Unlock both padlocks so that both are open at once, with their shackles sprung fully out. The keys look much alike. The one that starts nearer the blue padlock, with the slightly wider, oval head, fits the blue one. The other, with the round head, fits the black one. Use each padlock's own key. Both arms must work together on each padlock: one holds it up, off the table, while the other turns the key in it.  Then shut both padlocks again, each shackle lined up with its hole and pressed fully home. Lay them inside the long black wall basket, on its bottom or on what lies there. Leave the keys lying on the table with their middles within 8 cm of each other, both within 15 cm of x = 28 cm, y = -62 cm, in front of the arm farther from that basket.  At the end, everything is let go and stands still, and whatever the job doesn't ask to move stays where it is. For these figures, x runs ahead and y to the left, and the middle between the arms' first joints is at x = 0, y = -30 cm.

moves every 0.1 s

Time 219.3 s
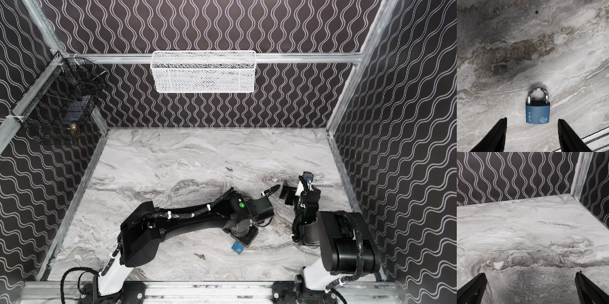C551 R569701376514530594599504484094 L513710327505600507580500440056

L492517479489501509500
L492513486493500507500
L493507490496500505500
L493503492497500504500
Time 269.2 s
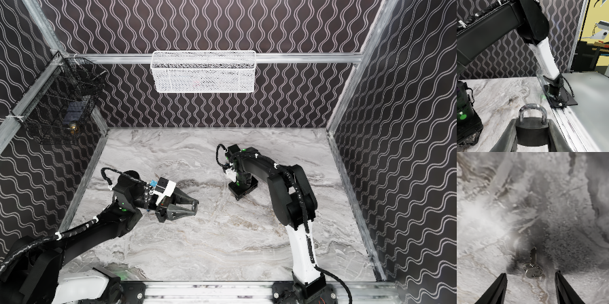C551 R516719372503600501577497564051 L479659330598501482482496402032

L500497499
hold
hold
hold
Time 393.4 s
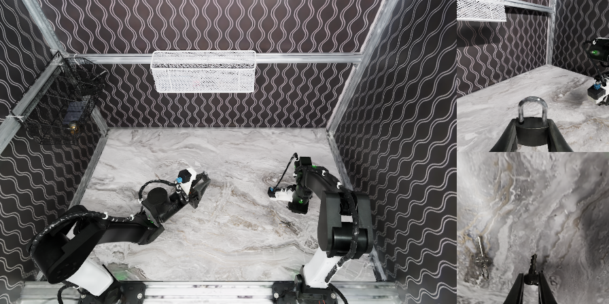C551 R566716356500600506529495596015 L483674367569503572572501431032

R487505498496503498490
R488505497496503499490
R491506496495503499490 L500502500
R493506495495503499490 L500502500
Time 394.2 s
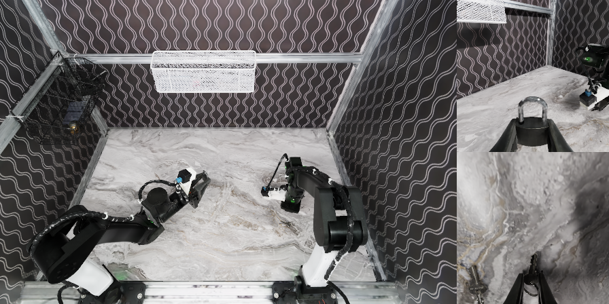C551 R561719359500600507530493595015 L483674367569502572572501431032

R500500490495502499490 L500502500
R500500490494502499490
R500499490495502499490
R500499489495501499490
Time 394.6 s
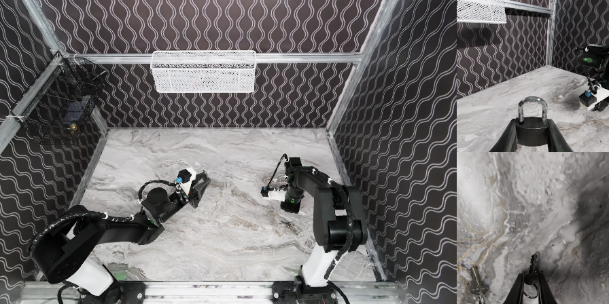C551 R561720358501600505531495595015 L483674367569502572572501431032

R500499492496501499490
R500498494497500500490
R500498498
hold
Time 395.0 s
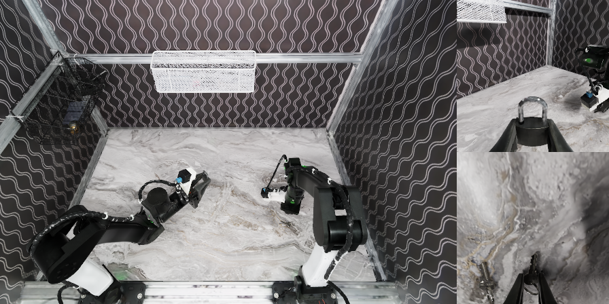C551 R561719356501600502532498595015 L483674367569503572572501431032

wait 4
R500499500
R500497500
R500497500500500500517
R500497501500500500517
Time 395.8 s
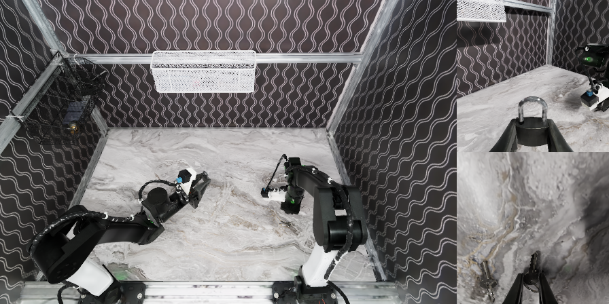C551 R561719356501600502532498595024 L483674367569503572572501431032

R500498500500500500515
hold
hold
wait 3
R500492500
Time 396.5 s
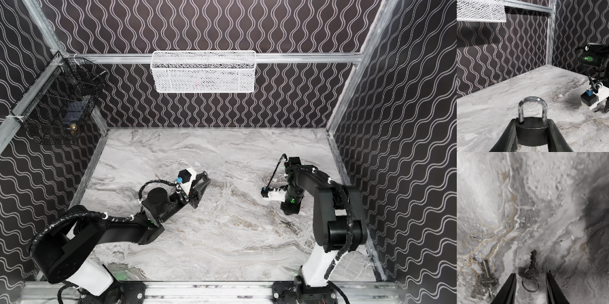C551 R561718356501600501532498595031 L483674367569503572572501431032

R500485500
R497475500500502502500
R494468500500504505500
R486465498499509511505
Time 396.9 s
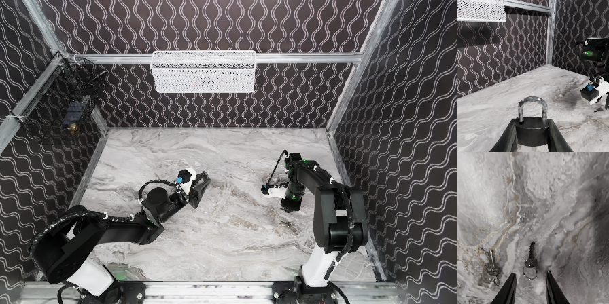C551 R561714357501600500532499595031 L483674367569503572572501431032

R479465495498514516505
R470470492496519522508
R465473490494523527506
R461473491493525530509
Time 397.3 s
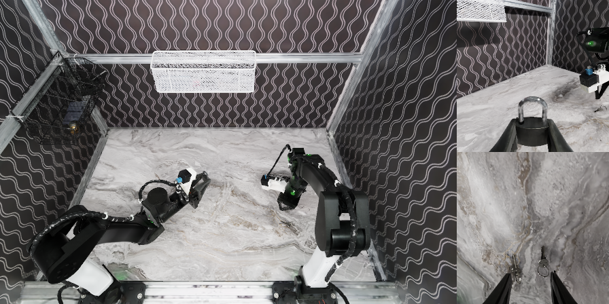C551 R553706355482598498547511588042 L483674367569503572572501430032

R458472493494527532506
R456470495494527533508
R456469496494528533506
R456472494493528534509
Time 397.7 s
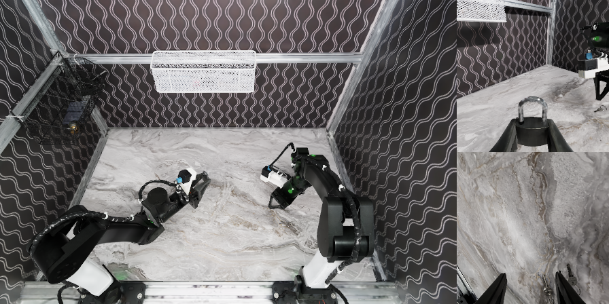C551 R542699353455590501562530572053 L483674367569503572572501430032

R456473495493528534506
R456472498494528535508
R456469502496528535506
R457468504496527536508
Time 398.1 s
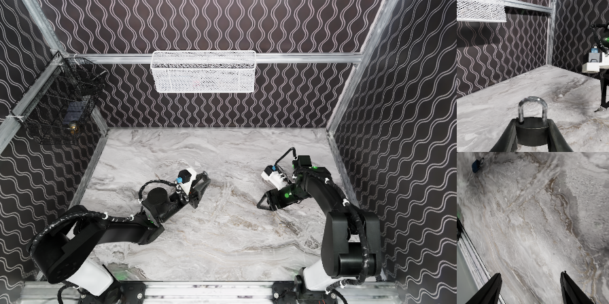C551 R532695349434575510568554549064 L483674367569503572572501430032

R456467506497526536506
R457465508497526536508
R458462510498526536506
R459459512499526536508
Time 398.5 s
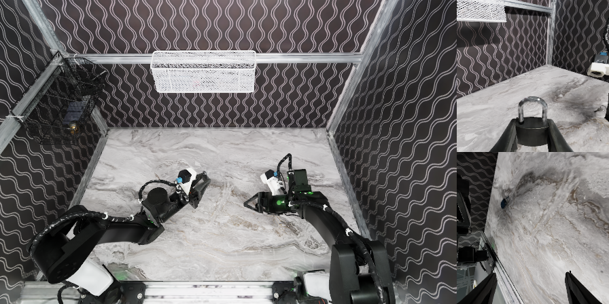C551 R520691347421556525561575525074 L483674367569503572572501430032

R461455514500527536506
R463452516501527536509
R466449518502530536506
R468447520504531536508
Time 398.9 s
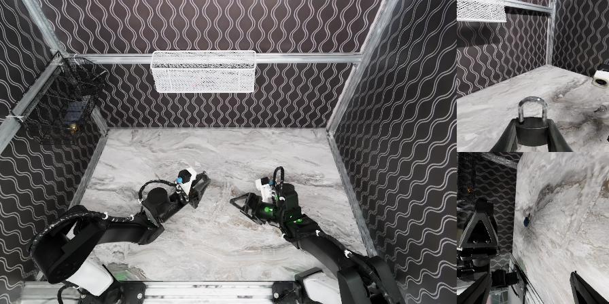C551 R507688345416538540543590505084 L483674367569503572572501430032

R471444519504533537506
R475443523506532535508
R479446526506530533505
R485452530506526528500
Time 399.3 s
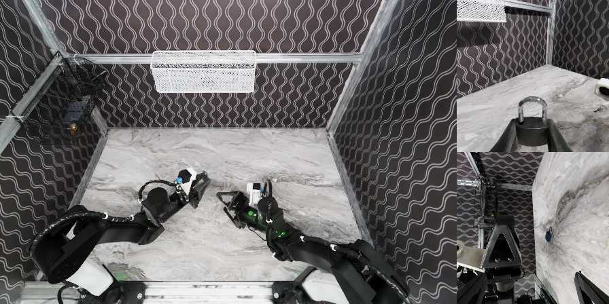C551 R494683346421524557524597493093 L483674367569503572572501430032

R489455529507521524500
R493453527510516520500
R494452523512511517500
R497456515512507514500
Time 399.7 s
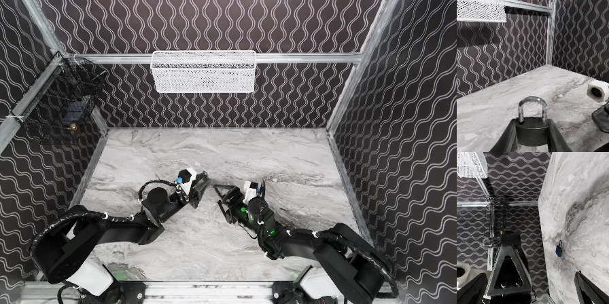C551 R491681353428518567514598489093 L483674367569503572572501430032

R499462509511504511500
R499465505510503510500
R499466504510502510500
R499466504510502510500
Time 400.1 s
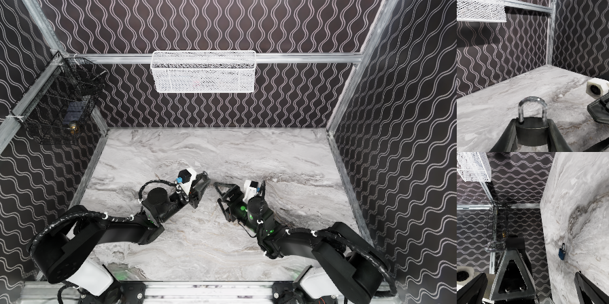C551 R491680354429516568513599490093 L483674367569503572572501430032

R499467504510502510500
R499469503509501509500
R499475502508501507500
R500482501506500505500
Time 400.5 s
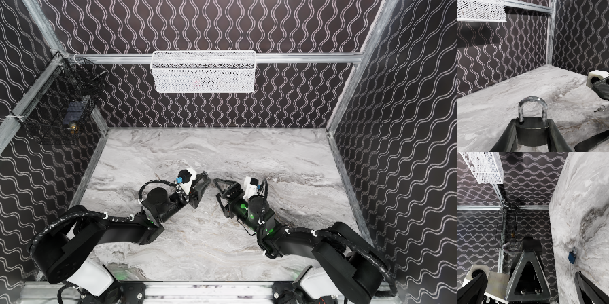C551 R491674355429508570507600496093 L483674367569503572572501430032

R500487500504500503500
R500493500
R500497500
hold
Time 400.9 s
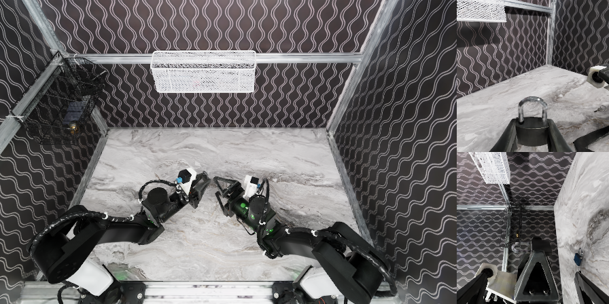C551 R491672355429505570505600498093 L483674367569503572572501430032

hold
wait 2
R496500504
R491500508
R484501516
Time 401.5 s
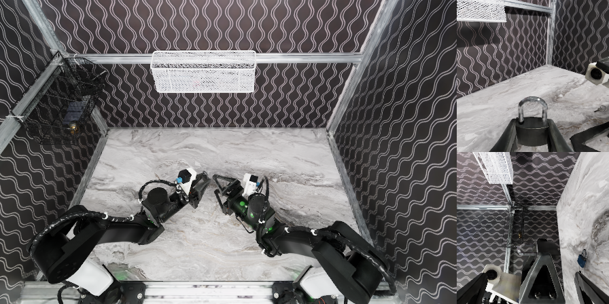C551 R489670356429503570504600499093 L483674367569503572572501430032

R479506521
R477508522
R477506521
R482506516
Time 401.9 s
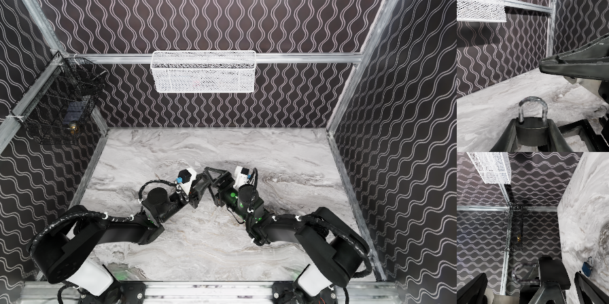C551 R482670364429503570504600499093 L483674367569503572572501430032

R487507511
R493509505499500499460
R496509502499500499460
R498509501499500499464
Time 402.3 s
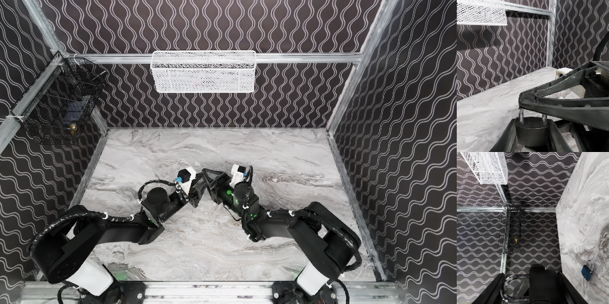C551 R480672366429505570505600498053 L483673368569501572572501431032

R498504500501499500484 L499505500
R498503499501499500489 L499506500
R498504499501499500489 L499506500
R498504499501499500489 L500506499
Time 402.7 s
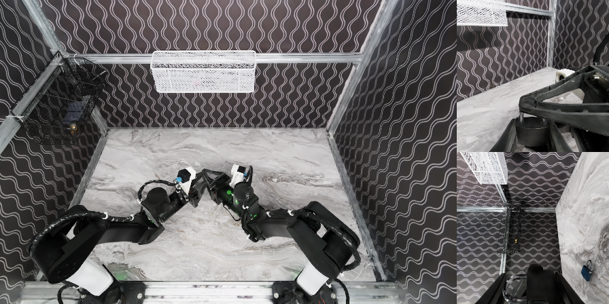C551 R480672366429505570505600498051 L483673368569501572572502431032

R498505499 L500505499
R499504499500499500540 L500505499
R499503499500499500540 L500505499
R499503499500499499529 L500502499
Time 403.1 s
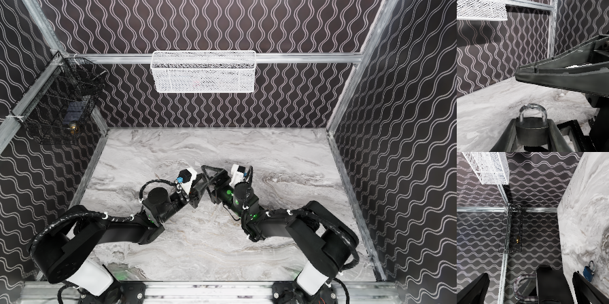C551 R480671366429503571504600499090 L483675368569505573573502431032

R499505499500499499505 L500498499
R503505495 L500495499
R507505491 L500495499
R514506484 L500495499
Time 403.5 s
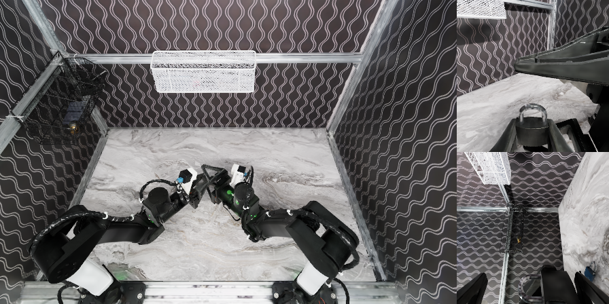C551 R481671365429503571503600499093 L483675368569505572572502431032

R520506478 L499495500
R522503476 L499495500
R521503477 L499496500
R517507482498499497500 L499496500
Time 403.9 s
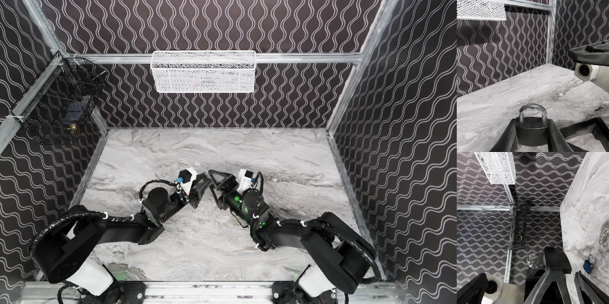C551 R487669359429500571502600501093 L483675367569504572572501431032

R513511486497499497500 L499498500
R508515492497499496500
R505519494496499495500
R503520496496499495500
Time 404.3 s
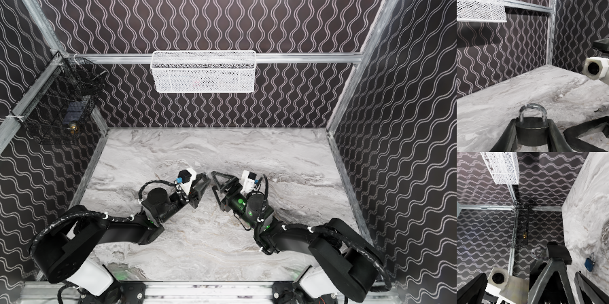C551 R488667357429499571501600502093 L483674367569503572572501431032

R503518496496499495500
R503518496496499495500
R503518496496499495500
R502516497496499496500
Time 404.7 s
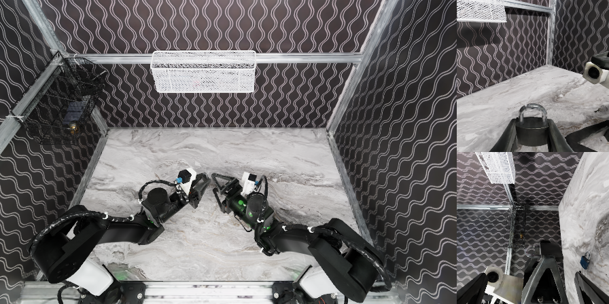C551 R489670356429502570503600500093 L483674367569503572572501431032

R501509498498499497500
R500503499
hold
hold
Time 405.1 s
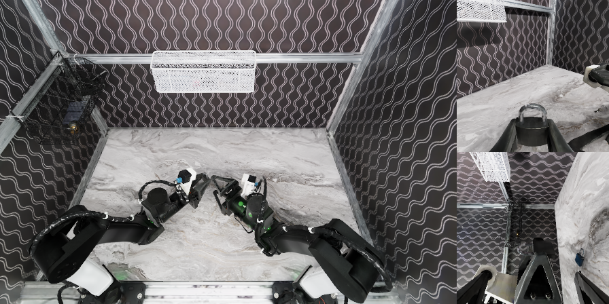C551 R489672356428505569505600499093 L483674367569503572572501431032

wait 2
L488493502499495500490
L475487504497490501490
L455476506496483501490
L439467510495476502490
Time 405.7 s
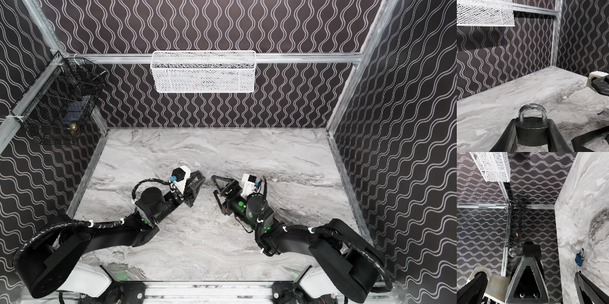C551 R489672356428505569505600499093 L476668367564502577577501436032

R501498500504499494500 L427468513492471503490
R501495500508498488500 L422476514488468505490
R500491499515496479487 L421480515484468506490
R498488499519493473487 L422476515483468506490
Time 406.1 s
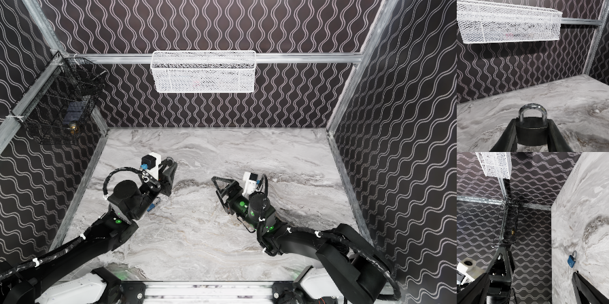C551 R490671355428508569517598507084 L453654371538505592592498462032

R496486500523492466483 L424470513482470505490
R495485501526491462490 L425468510480471505490
R495488499527490458485 L428466507478473504490
R496492499526490456489 L430465504476475503490
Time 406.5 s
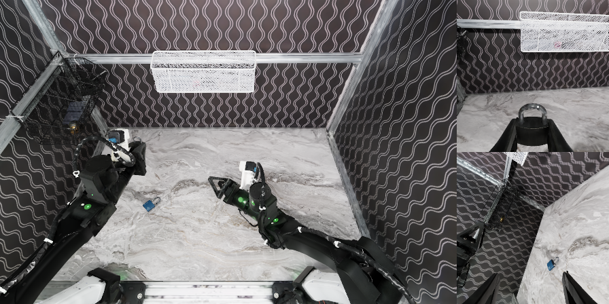C551 R490665356426513566543585530067 L433639376513515598599497487032

R498494499526490455484 L432467503475477502490
R499495498526490455490 L434474503473478502490
R500495498526490455485 L437483502474480501490
R501494498527490456490 L440487501475482500490
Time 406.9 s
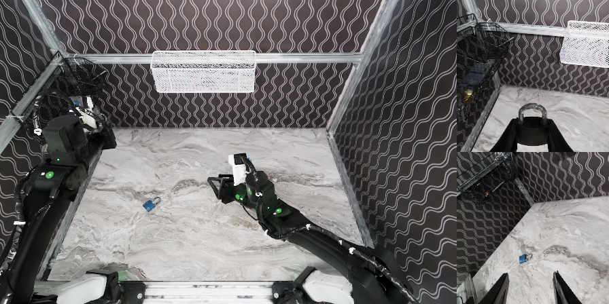C551 R490661356429528564569545557044 L408620381486531594599497515032

R502493499525492460485 L442491501478483499490
R502492498523493463490 L445492502480485498490
R502494499518495471494 L454496501483488497490
R502494500514497478500 L460498500485489497490
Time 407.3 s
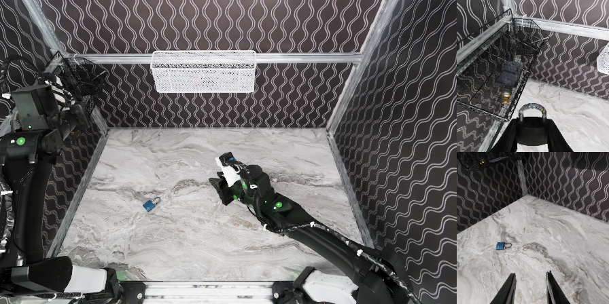C551 R491660356433536565572510569032 L391613385472543586595499532032

R502496501508499486500 L473502497487492497490
R501495501504500492500 L481502495489494497490
R499492502502500497500 L490505492492497498490
R498491502 L495505491494498499490
